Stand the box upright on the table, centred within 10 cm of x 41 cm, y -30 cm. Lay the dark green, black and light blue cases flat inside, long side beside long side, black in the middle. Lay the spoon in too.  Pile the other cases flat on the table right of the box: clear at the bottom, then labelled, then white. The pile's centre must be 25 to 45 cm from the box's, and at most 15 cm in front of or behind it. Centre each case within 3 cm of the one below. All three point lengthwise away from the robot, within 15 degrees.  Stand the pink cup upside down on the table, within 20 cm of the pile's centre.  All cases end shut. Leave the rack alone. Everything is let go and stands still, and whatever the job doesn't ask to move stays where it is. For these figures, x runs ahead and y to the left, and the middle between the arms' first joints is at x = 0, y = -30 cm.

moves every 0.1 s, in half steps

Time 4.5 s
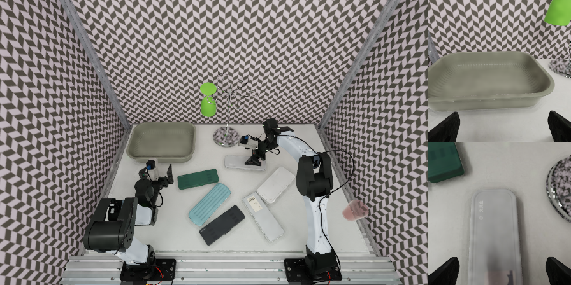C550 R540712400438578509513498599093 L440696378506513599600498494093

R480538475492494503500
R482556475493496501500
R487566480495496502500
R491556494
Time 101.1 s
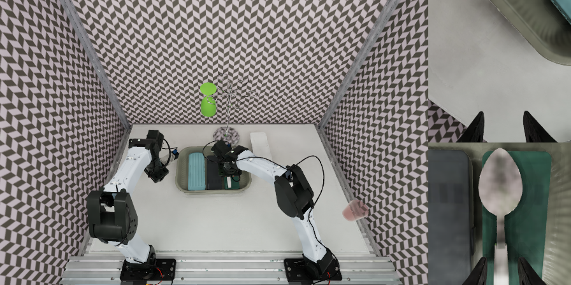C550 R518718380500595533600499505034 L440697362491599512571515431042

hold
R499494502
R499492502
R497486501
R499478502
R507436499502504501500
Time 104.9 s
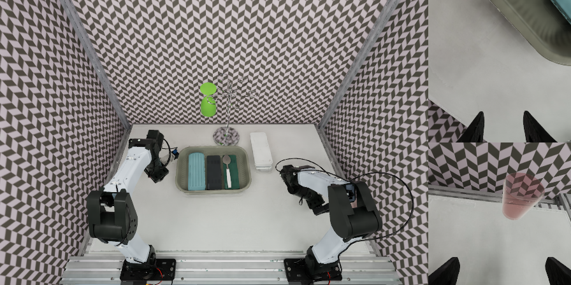C550 R620707339585553496503488401093 L440697362491599513571515431042

R552482489517518485500
R548484489514516486500
R547488485510516487500
R545488486508516486500
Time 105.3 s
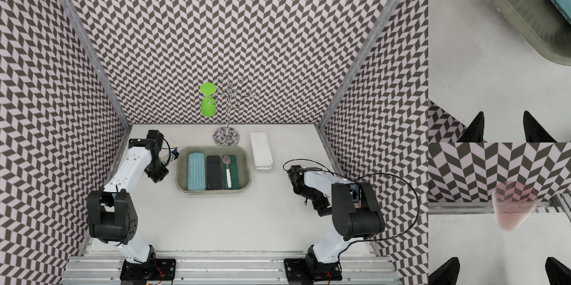C550 R627707337586550491493494400093 L440697362491599513571515431042

R532488489507510488500
R527490492504508489500
R525492491504506491500
R525492491502508490500
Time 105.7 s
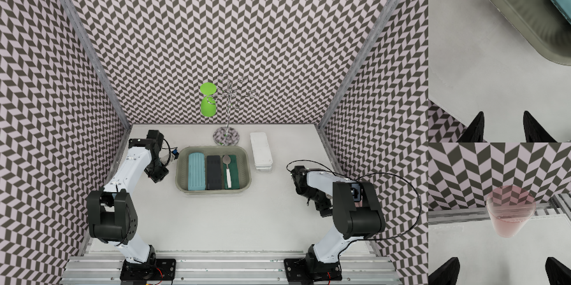C550 R630708336587548489488498401093 L440697362491599513571515431042

R525494491501508492500
R525494491501508492500
R521490491501506492500
R516488492501502492500
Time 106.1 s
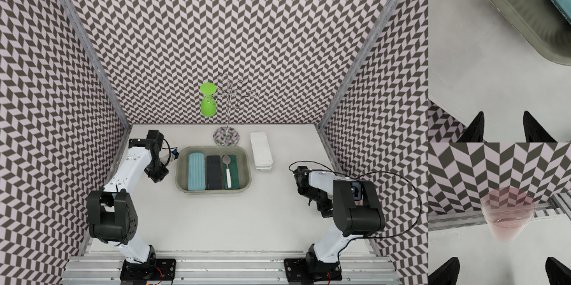C550 R632709336587548486485499401093 L440697362491599513571515431042

R511486494499502493500
R511486494499500493500
R510484496498500495500
R510484496498500495500
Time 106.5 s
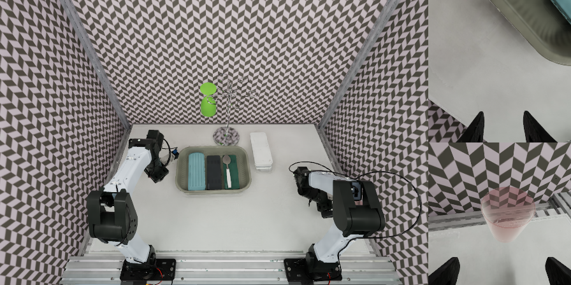C550 R632710336587547486485500401093 L440697362491599513571515431042

R510484496498502495500
R509484495498502495500
R509484493496500494500
R509482495496500494500
R509482495496500494500
R509482495496500494500
R509482495496500494500
R509482493496500494500
R509484495
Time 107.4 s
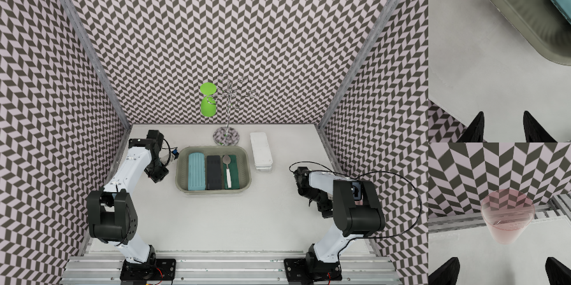C550 R633709335588546486485499401093 L440697362491599513571515431042

R506488496
R503488497
R503490497
R503490497
R503490497
R503490497
R503490497
R503490497
R503490497
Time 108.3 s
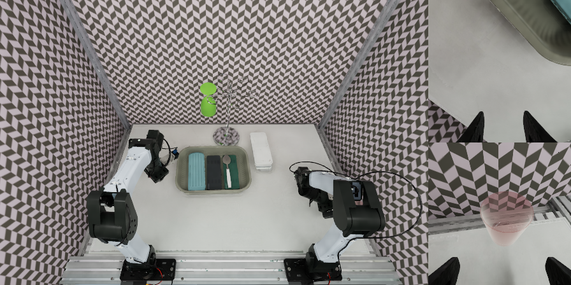C550 R633709335588545486484499401093 L440697362491599513571515431042

R503490499
R502492501
R501492503
R501494503
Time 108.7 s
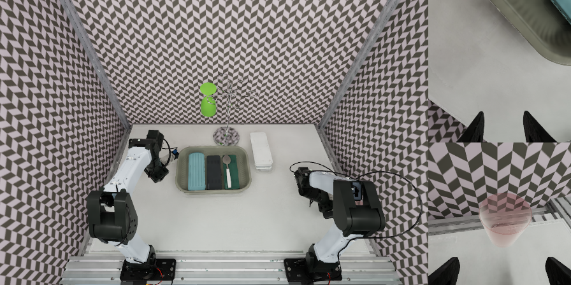C550 R633708334588545485484498401093 L440697362491599513571515431042

R501494503
R501494503
R499494502
R499494502
R499494502
R499496504
R499496504
R499496504
R499496504
R504498501
R508500501
R533514494
R556528488
R567538488
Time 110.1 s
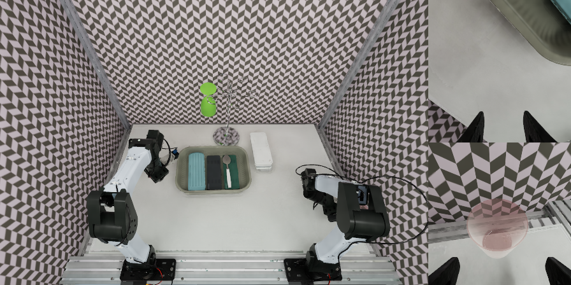C550 R638710331588545483482496402093 L440697362491599513571515431042

R563534504506496500500
R555528520509492499500
R544520524510492497500
R538516524510492497500
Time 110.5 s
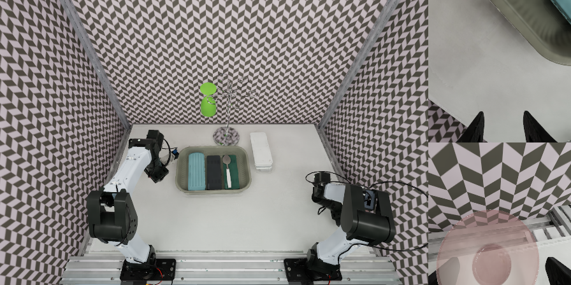C550 R648715328587545481481495402093 L440697362491599513571515431042

R529512525509492499500
R522514520509494499500
R512512518506494500494
R505512515506494502494
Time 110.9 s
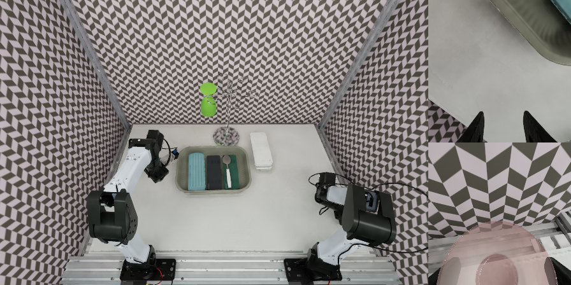C550 R651715329588544483483496402089 L440697362491599513571515431042

R501512513506496502488
R500512511505496504488
R499514508505498504488
R499514508505498504488
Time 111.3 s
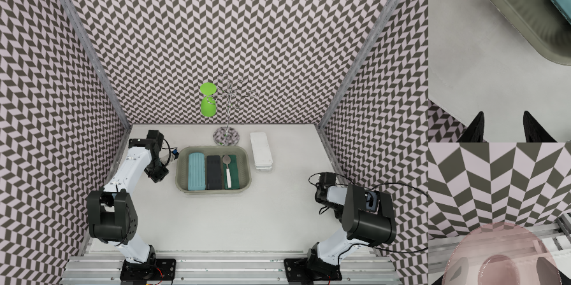C550 R651715330589543484484496401072 L440697362491599513571515431042

R499514508506498502488
R499514508505498504488
R499514508507498505488
R499514508507498503494
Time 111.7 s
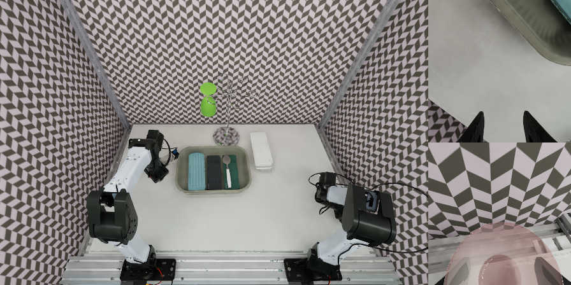C550 R651715330589543484484496401069 L440697362491599513571515431042

R499514508507498503494
R499506508505498504494
R499500508505498504504
R490474513506496511500
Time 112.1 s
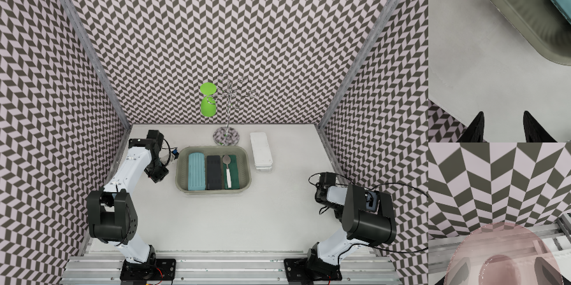C550 R651715330588544483484495401069 L440697362491599513571515431042

R484448519506494517500
R471440536508492533500
R456450545507490546500
R440484541501488556500
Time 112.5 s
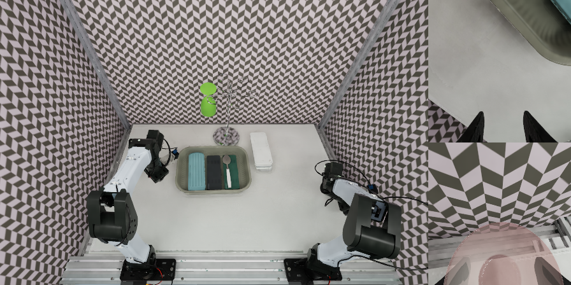C550 R649704335583554487487496401069 L440697362491599513571515431042

R427506535496486563500
R425518532495486567500
R425520537496486568500
R423526540498486568500
